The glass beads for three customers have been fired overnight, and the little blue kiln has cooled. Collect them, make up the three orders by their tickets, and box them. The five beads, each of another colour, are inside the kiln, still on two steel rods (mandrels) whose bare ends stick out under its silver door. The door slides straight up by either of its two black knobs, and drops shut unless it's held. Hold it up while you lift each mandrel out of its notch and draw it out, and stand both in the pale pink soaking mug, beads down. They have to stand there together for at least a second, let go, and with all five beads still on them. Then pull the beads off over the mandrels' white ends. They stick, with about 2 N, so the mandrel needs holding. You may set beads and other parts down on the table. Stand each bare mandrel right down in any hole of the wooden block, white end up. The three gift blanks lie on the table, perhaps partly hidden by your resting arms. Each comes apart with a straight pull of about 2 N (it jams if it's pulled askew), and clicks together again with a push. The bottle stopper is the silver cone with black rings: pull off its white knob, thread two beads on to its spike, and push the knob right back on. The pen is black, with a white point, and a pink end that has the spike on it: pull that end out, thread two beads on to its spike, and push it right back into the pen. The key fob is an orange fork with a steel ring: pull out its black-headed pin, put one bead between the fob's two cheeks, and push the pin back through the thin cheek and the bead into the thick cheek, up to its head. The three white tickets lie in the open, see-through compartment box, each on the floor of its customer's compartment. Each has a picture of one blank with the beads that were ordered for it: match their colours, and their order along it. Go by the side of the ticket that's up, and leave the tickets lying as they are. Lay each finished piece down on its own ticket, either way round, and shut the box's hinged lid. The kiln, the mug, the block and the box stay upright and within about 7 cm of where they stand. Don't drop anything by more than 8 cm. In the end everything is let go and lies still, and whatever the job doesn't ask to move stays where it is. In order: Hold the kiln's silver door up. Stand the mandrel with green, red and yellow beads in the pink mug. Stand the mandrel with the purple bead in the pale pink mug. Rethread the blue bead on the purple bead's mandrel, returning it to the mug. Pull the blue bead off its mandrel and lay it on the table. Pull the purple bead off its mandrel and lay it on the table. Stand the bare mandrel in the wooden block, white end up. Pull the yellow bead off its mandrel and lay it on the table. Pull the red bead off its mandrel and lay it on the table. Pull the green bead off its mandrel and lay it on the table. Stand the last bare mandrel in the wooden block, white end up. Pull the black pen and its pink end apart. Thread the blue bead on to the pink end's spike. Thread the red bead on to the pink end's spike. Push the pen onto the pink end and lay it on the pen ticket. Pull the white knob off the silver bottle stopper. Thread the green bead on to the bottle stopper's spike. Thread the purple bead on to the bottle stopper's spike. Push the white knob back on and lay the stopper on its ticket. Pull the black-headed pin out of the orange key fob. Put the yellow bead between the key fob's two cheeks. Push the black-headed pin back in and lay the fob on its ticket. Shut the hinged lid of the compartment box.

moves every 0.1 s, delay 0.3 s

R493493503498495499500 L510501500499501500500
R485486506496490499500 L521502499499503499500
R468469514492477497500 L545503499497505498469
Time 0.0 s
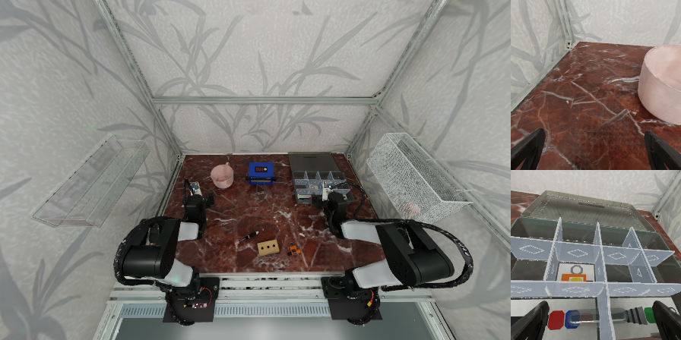C550 R593681360516541590598480492093 L432680360471535589596507528093

R452451523490467496500 L562503498497506497469
R442452524486458495460 L573502498496506497460
R438467517481454493460 L574498500497505496469
R440493508476451491471 L572498501497503496480
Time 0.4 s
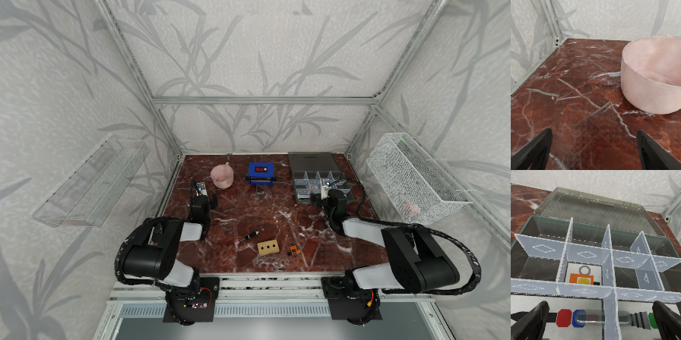C550 R584670366500545589597477512084 L450683359482540590598507516057

R440511503474450490492 L571504500495502497500
R443523499473449490500 L571507499494502498500
R445524497475449491500 L571507499494502498500
R446523495477448492500 L568506499495502498500
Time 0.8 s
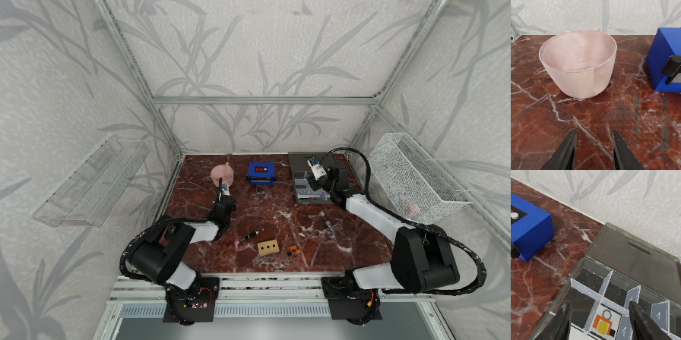C550 R569660375471557577583474550047 L475682359495542591600503504032

R447523493477449493500 L565507500495502498500
R446523489477449493500 L541512508496500500500
R446522485476450494500 L520516515497498501500
R456525476479463496500 L501513513498496502500
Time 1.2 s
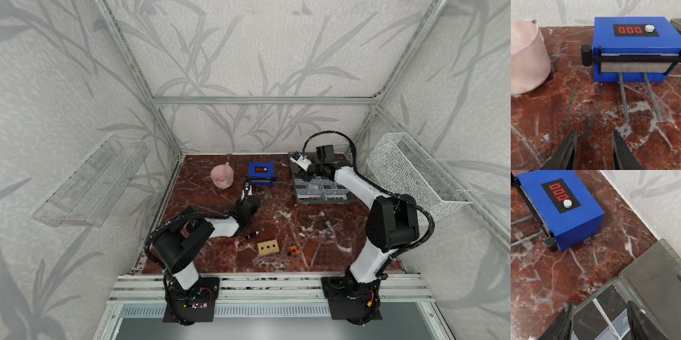C550 R554665384450573546548480585047 L502684358505547588600500494032

R469529466481475497500 L495506510499496501500
R486523458482486498500 L495498507501497500500
R493508471488492501500 L497495507502497499500
R496499482492495502500 L498495507502497499500
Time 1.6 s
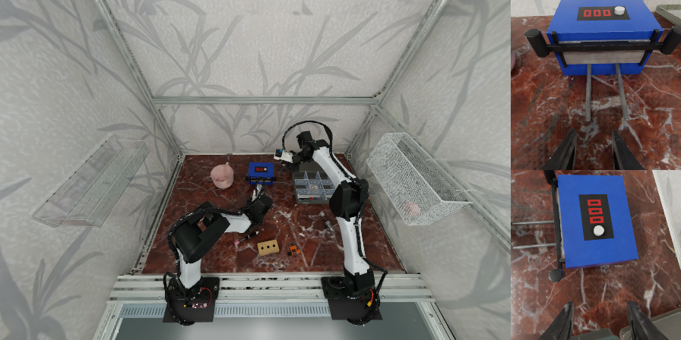C550 R538674386444582513510491599047 L508690359506551586600501493032

R497498487494497503500 L498495507502497499500
R497498488494498503500 L498495506502497499500
R497502488493498503500 L498497504
R498502489494498502500 L498499502
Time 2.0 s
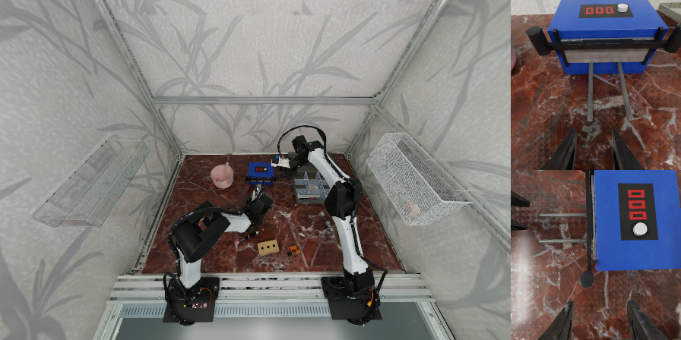C550 R537674384444583508506494600047 L508689360505550586600500494032

R499502492496499501500 L498500501
R499501496
hold
hold
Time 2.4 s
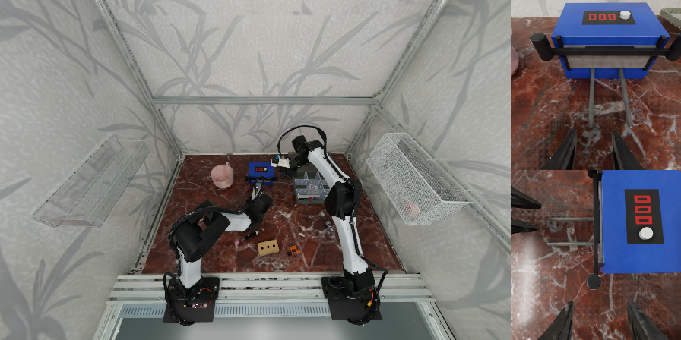C550 R537675381443582504504498600047 L508689361504549587600500495032

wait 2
R496506499 L500503505
R493510498 L499506509
R493509498 L499506509
R490503501 L501506508
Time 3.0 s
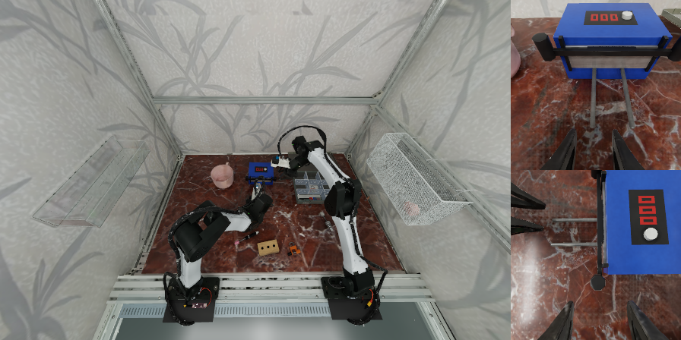C550 R537675381443582503504500600047 L507689361503549587600500496032

R490498503504501501500 L503505508
R491499503503502501500 L505504508500503500500
R493496503503502501500 L505504506499503501500
R493493504504502501500 L505504505499504500500
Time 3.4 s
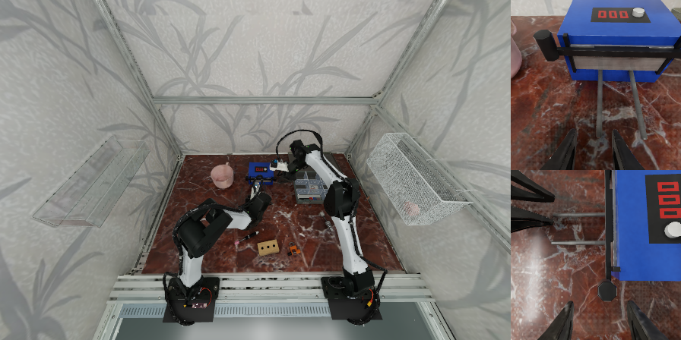C550 R535682379443582500503502600047 L506691365501549587600500499032

R493493504504502501500 L506504505499504500500
R492494503503502501500 L505506506499504500500
R492493503503501501500 L506507507499504501500
R493491504504501500500 L506505504499504500500
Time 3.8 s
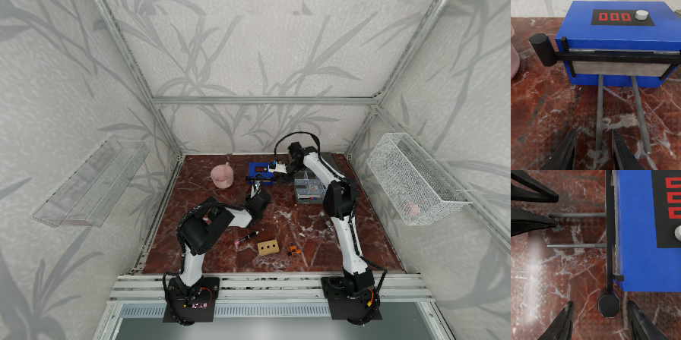C550 R534684379443582500503503600047 L506692367500548587600500499032

R495492503503501500500 L507503502499504500500
R497492503503501500500 L506501500499504500500
R498492503503502500500 L506501499499504500500
R498492503503502500500 L505502499499504500500
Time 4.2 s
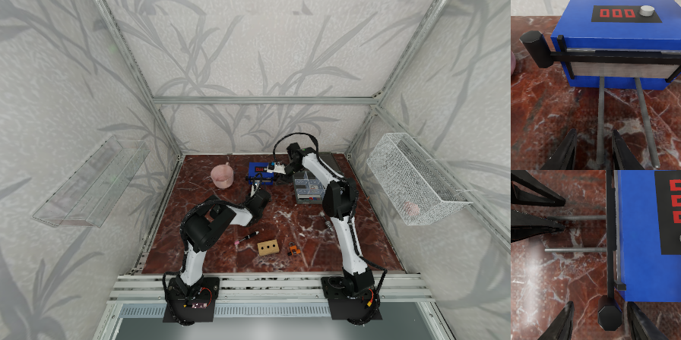C550 R532684379443582500503502600047 L505693369500549587600501500032

R498492503 L505502499499504500500
R498489503 L504502499499503500500
R499489502 L503502499
R500490502 L501502499
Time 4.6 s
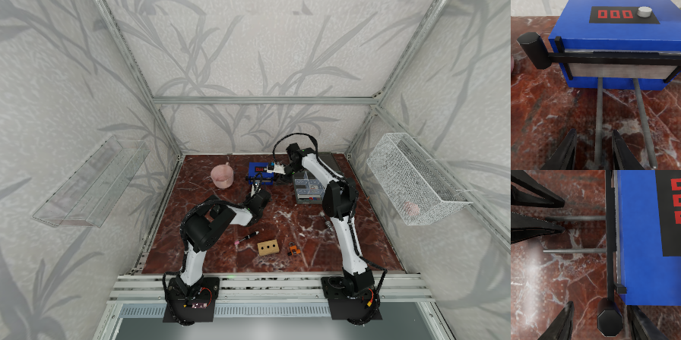C550 R532685379443582500504502600047 L506693369502549587600500498032

R500491502
R500495501
hold
R500502500
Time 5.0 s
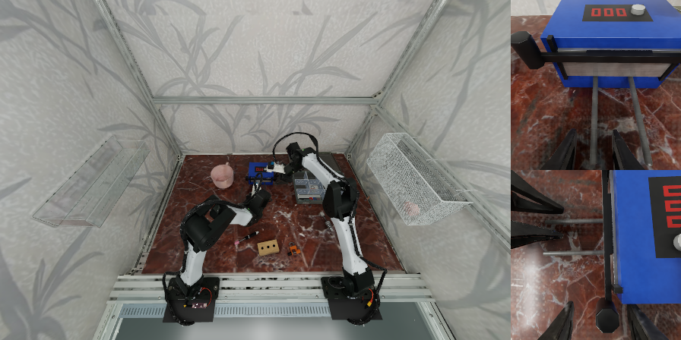C550 R532682380443582503505500600047 L507693369503549587600500496032

R500502500
R500502500
R500502500
R500502500
R500502500
hold
R500502500
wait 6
R500502500499499500460 L500500499500500500468
R500502500499499500460 L500500499500500500468
R499502500499500500473 L500500499500500500488
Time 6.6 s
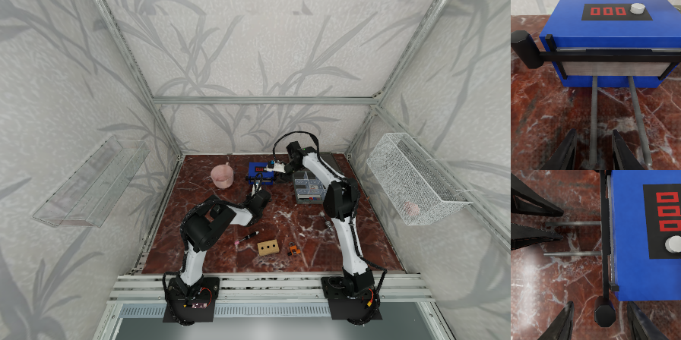C550 R532682380443582503505499600047 L507693369503549587600500496032

R500504498499499500485 L500500499500500500495
R500505498499499500485 L500500500500500500495
R500505498499500500485 L500500499500500500495
R500498498
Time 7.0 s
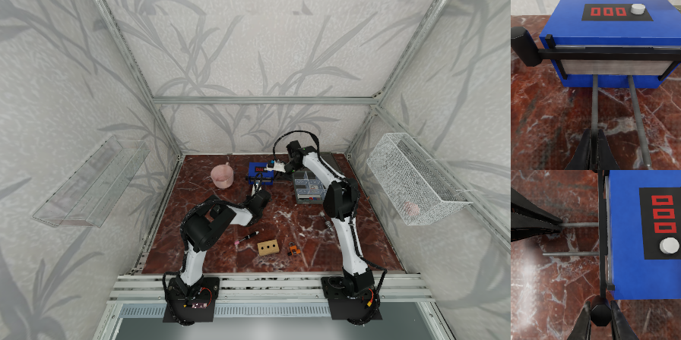C550 R532681380443582504505499600016 L507693369503549587600500496006

R500492498
R500486498
R500480499
R500477499
R500478498
R500484498
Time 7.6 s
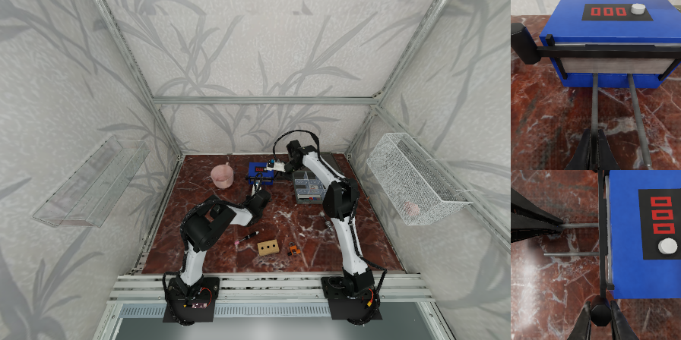C550 R532679380443582504505499600016 L507693369503549587600500496006

R500490498
R500494498
R500496499 L500496500
R499496500 L500492501501500499495
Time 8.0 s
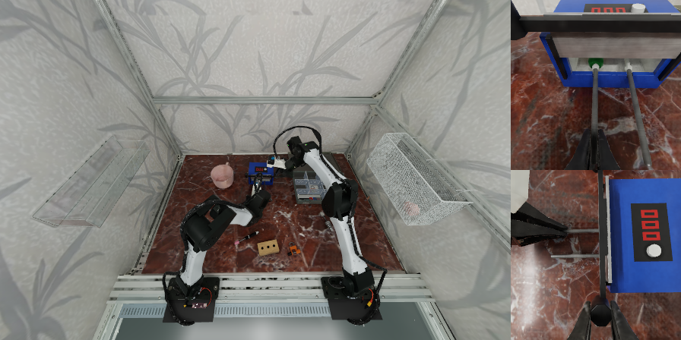C550 R532674380443582504505499600016 L507693369503549587600500496006

R499496499 L501490501
R500496499 L501487501502500498495
R499497500 L501488501
R499497500 L501488501
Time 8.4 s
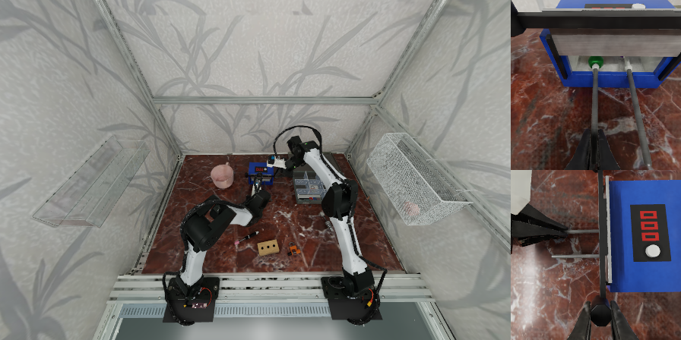C550 R532674380443582504505499600016 L507693369503549587600500496006

R499497500 L501488501
R499498500 L501488501
L501486501
L501484501502500500495
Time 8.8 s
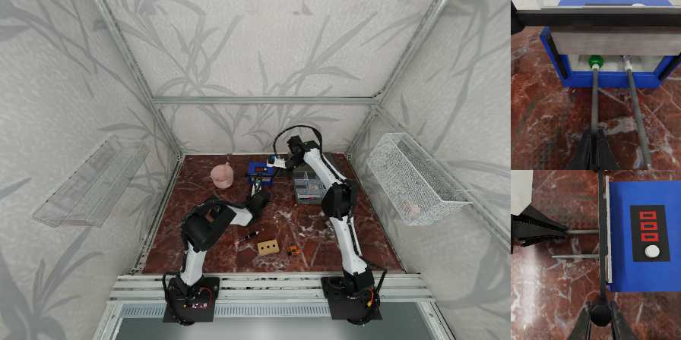C550 R532674380443582504505499600016 L507693369503549587600500496006

L500483501
L500484501
L500486502
L500489502
